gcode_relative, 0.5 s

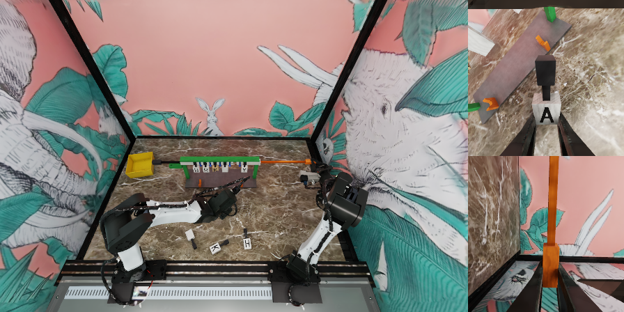R 449 -449 160, 94 34 -1, 1 0 100, 18. L 276 -21 67, 61 -21 -77, -64 -70 -31, 30. Camera -118 -55 897, 63 -1 -78, 0 -100 1

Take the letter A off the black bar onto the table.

T1 G91 G1 X0.0 Y0.0 Z0.0 A0.0 B0.0 C0.0 S14.5
T2 G91 G1 X-54.5 Y39.2 Z3.3 A8.0 B18.5 C-2.5 S25.6
